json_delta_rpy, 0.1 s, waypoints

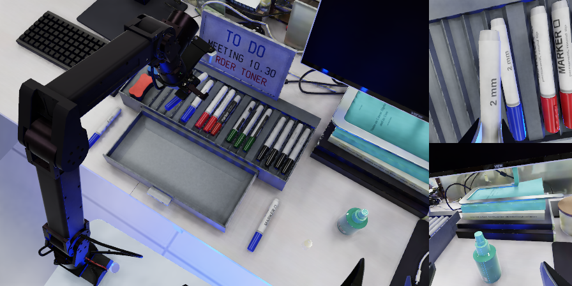R 241 -256 164, 98 19 -8, 18 -97 -17, 88. L 430 278 117, 23 -7 -97, -24 -97 1, 14. Camera 25 -26 867, 38 21 -90, 48 -88 0

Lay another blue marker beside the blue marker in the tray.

{"right": {"position": {"x": 0.0, "y": 0.0, "z": 0.4}, "rotation": {"roll": 0.0, "pitch": -0.1, "yaw": 0.0}}, "left": {"position": {"x": 15.1, "y": -0.5, "z": -7.8}, "rotation": {"roll": 0.4, "pitch": -1.0, "yaw": 10.0}, "grip": 0.00}}
